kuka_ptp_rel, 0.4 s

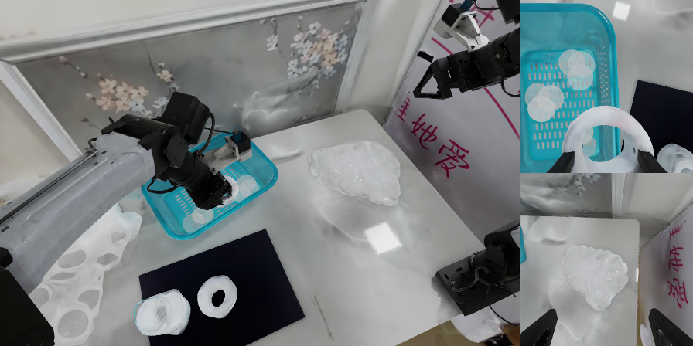R joints 4 74 86 -70 -4 3, 304 -371 288, 52 11 -85, 6 -99 -9, 88. L joints -40 113 96 -54 15 31, 316 78 137, 7 -41 -91, -97 -26 4, 45. Camera -12 114 655, 54 -20 -82, -35 -94 0

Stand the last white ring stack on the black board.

R: PTP_REL {A1 6.84, A2 1.79, A3 -4.16, A4 7.85, A5 1.88, A6 5.48}
R: GRIP(81.5)
L: PTP_REL {A1 -7.29, A2 -8.43, A3 -10.64, A4 3.74, A5 -3.19, A6 -6.84}
L: GRIP(41.0)
